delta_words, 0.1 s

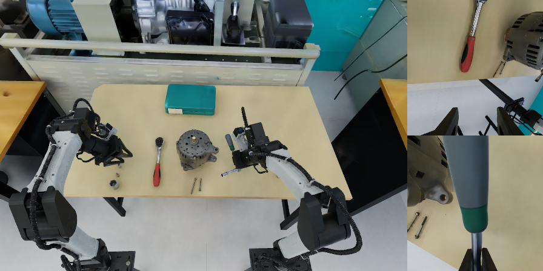R 140 836 444, -33 88 33, 91 21 37, 10. L -270 763 414, 54 83 12, 79 -56 26, 39. Camera 948, 1 83 56, 100 -1 0

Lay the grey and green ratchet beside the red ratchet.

R left 36 up 59 away 11 tipaway 14 ccw 10 tipleft 7 close 10 L right 44 down 1 away 13 tipnear 6 ccw 7 tipright 9 close 1
